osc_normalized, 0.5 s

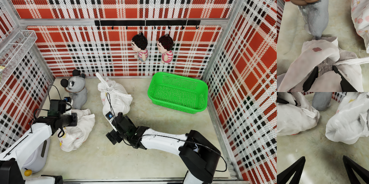R 278 47 117, 57 49 -66, 72 -69 11, 92. L 333 290 117, 57 1 -82, 1 -100 -1, 37. Camera -121 -64 889, 64 -1 -77, -1 -100 0

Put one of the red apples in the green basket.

[0.000, 0.000, 0.000, 0.000, 0.000, 0.000, -1.00, -0.002, 0.001, -0.003, 0.000, 0.003, -0.002, 0.20]
